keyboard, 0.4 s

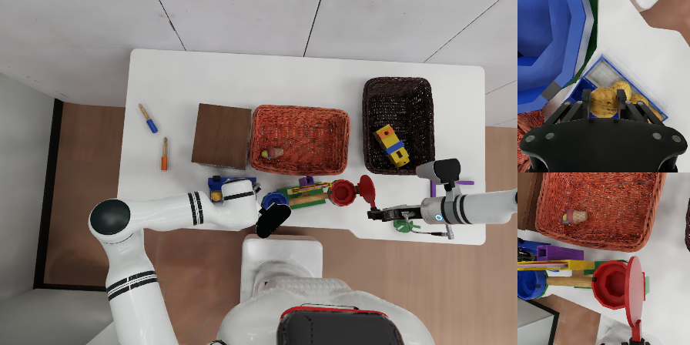R 293 751 -46, -50 86 -9, 85 51 16, 16. L -38 869 -2, 1 100 2, -73 2 -68, 27. Camera 955, -1 100 8, 100 1 0

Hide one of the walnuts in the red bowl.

R> x16 L> d27 r75 w25 i6 q10 j1 x27
